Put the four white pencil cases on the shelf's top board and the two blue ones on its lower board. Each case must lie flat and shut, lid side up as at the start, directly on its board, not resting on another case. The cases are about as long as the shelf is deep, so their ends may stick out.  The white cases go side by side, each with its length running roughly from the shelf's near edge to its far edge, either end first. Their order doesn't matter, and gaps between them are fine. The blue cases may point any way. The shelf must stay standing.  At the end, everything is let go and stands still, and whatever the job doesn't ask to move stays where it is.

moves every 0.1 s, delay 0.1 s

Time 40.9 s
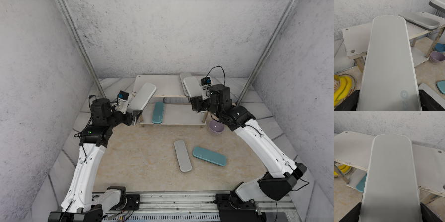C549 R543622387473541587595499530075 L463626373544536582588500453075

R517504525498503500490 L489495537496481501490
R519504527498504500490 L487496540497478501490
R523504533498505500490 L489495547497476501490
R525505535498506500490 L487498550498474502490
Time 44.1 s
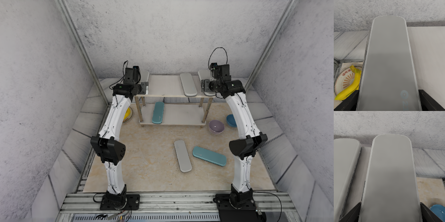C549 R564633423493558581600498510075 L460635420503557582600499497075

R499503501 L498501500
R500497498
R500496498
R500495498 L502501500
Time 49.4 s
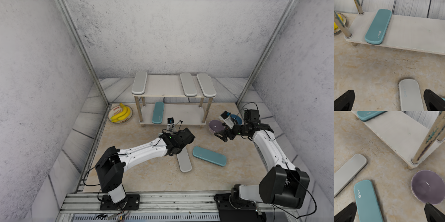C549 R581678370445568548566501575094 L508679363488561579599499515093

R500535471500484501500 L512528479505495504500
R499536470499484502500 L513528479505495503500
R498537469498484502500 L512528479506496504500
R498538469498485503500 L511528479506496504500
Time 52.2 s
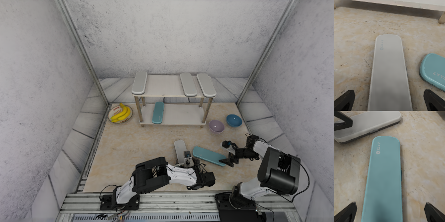C549 R586711348432568527535498594094 L529711340487552585599497517093

R496499494497500503500 L495498500501500504500
R498499498 L497500500
hold
hold
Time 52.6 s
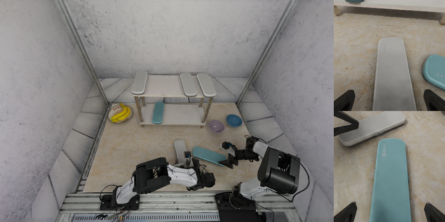C549 R585711346430567525535501594094 L528711339485550585599501517093

hold
hold
R500507502 L505502500
R500514502501501499500 L510503501500498500500
R501521503 L509509501
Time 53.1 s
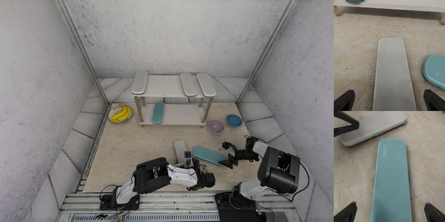C549 R585712346430567525535502594094 L529711340485550585598501517093

R501526502 L504514500
R502525505 L497520499
R502523506502501499500 L497523499
R503517506503501498500 L498525499
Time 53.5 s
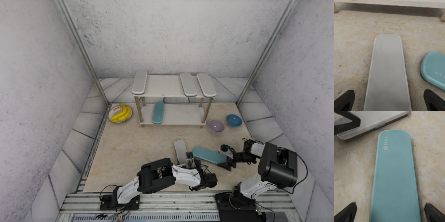C549 R584719345429567524535504594094 L531715340483550585598502519093

R503513506503501498500 L498526499
R502508504503501498500 L499520499
R502505504 L500515499
R501503502501501499490 L500509499500500498489
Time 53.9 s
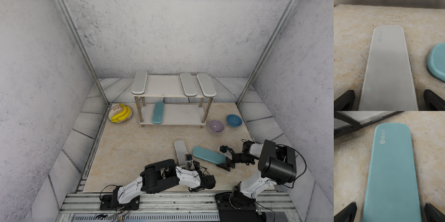C549 R585722346430567525535501594094 L531721340483550585598502519093

R501503502501501499490 L499506499500500498489
R500503501500501500494 L498505499500500499494
R500502501 L497505499
L497505499
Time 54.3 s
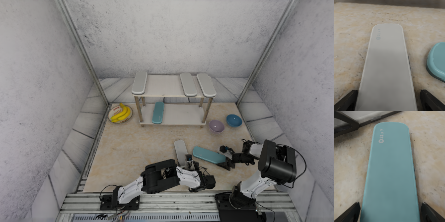C549 R585722346430567526535501593084 L531722340483550585598501519083

L497505499
R500501500500501500460 L498503499500500500460
R500500500500500500460 L500502499500500500460
R500500500500500500460 L500501499500500499460
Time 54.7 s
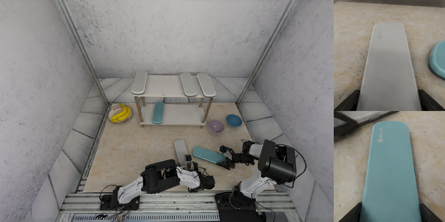C549 R585723346430567526536501593075 L530723340483550585598501519075

R500500500500500500460 L500501499500500500460
R500500500500500500460 L500501499499500500460
R500488500 L500489500
R500476500 L500477500
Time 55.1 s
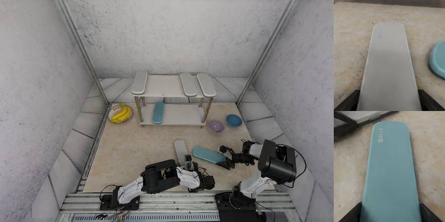C549 R585723346430567526536501593075 L530723340483550585598501519075

R500453500 L500454499
R502434502 L501432499
R501447501 L504436500500500497490
R498470495497500501490 L504452500500500496490
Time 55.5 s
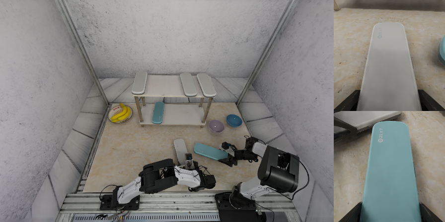C549 R586707349432567530536495593075 L531712340483550585598502519075

R495491490494500503490 L499475500
R496496492495500502490 L497487499
R498496496 L498488500
R499497498 L499488500
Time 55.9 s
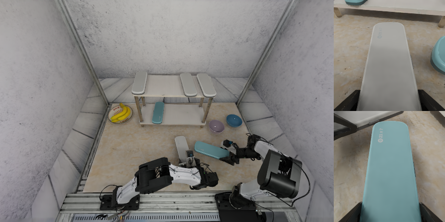C549 R585706347431567527536500593075 L530709340483550585598502519075

R500497499 L501488500
R500497501 L502488500
R501497502 L503490500
R501497502 L502494500
